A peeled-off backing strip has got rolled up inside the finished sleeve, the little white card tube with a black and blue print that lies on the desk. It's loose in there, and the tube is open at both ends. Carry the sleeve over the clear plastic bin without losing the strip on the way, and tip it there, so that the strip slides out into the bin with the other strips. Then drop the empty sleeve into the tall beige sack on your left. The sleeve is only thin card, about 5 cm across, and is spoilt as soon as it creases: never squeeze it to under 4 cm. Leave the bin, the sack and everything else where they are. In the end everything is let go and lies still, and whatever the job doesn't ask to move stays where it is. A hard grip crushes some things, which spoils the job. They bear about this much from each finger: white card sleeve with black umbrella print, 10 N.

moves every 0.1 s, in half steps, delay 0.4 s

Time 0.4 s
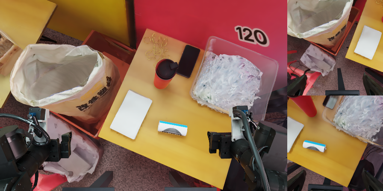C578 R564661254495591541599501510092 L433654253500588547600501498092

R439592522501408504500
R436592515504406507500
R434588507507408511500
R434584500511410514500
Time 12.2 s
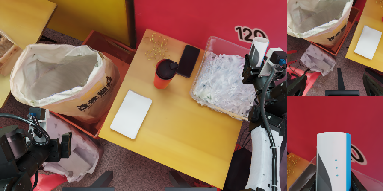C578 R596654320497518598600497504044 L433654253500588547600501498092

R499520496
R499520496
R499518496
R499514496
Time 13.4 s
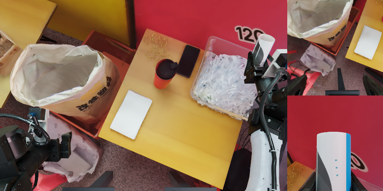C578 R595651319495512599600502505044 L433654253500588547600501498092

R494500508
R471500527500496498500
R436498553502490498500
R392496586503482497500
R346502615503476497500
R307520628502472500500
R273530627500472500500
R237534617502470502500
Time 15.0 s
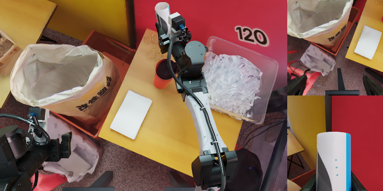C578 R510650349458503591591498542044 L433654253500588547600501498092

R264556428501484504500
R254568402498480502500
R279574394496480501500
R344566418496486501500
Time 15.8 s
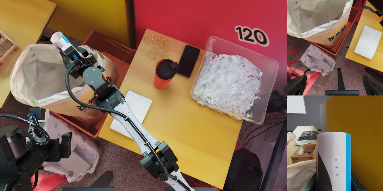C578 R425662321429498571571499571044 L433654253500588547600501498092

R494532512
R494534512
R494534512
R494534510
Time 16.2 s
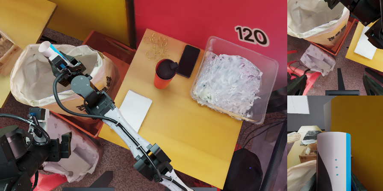C578 R422662319429498571571499571044 L433654253500588547600501498092

R495526505
R498510502
hold
R500492498
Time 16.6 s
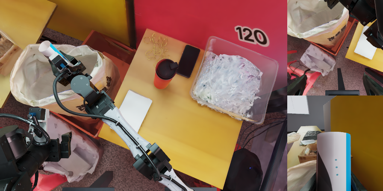C578 R421665320430499571571499570044 L433654253500588547600501498092

R500494498
R500494498
R500496498
R500496498
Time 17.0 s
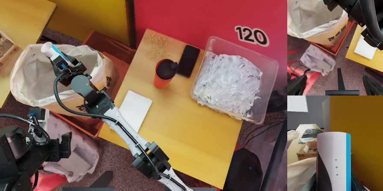C578 R421667321430500572572499570044 L433654253500588547600501498092

R500496498
R500496498
R500496498
hold
R500496498
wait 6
R500496500500500500540
R500498500500500500540
R500496500500500500527
R500498500500500500508
hold
hold
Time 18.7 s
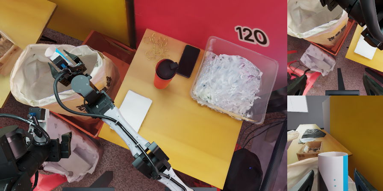C578 R421667321430500572572499570083 L433654253500588547600501498092

hold
hold
R509484488
R521472477
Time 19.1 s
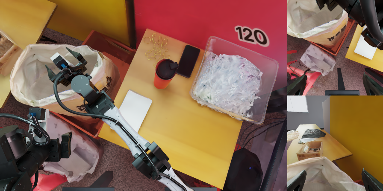C578 R421667321430500572572499570091 L433654253500588547600501498092

R545446453
R563406434
R568384429505500505500
R565386432508500506500
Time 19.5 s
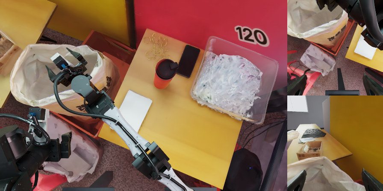C578 R422669320430502572572500570091 L433654253500588547600501498092

R543434455503500505500
R522486479
R507520494
R504530499495502495500
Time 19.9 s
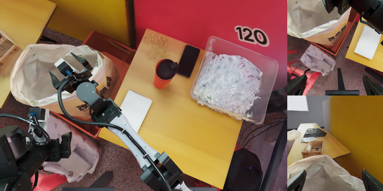C578 R431654310430499572572499570091 L433654253500588547600501498092

R504522499
R504514499
R502504498
R502498498
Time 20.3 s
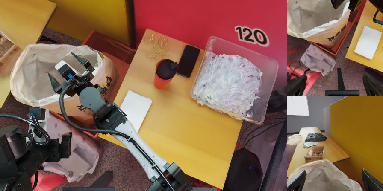C578 R434650307430498572572499570091 L433654253500588547600501498092

R502494498
R502492498
R502490498
R502490498
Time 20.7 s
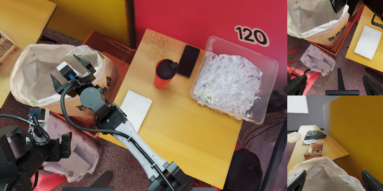C578 R434653307431500572572499569091 L433654253500588547600501498092

R502492498
R502492498
R500494498
hold
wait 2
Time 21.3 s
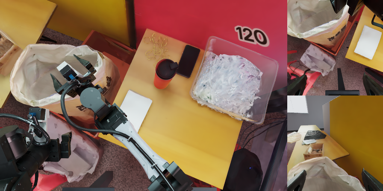C578 R434652307431500572572499569091 L433654253500588547600501498092

hold
hold
hold
hold
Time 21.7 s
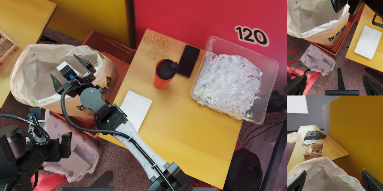C578 R434652307431500572572499569091 L433654253500588547600501498092

hold
hold
hold
hold
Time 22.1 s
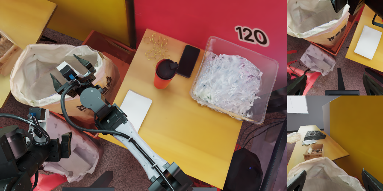C578 R434652307431500572572499569091 L433654253500588547600501498092

hold
hold
hold
hold
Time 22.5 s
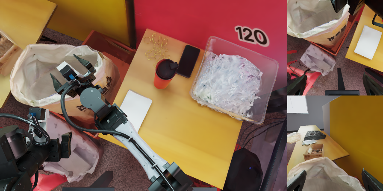C578 R434652307431500572572499569091 L433654253500588547600501498092

done
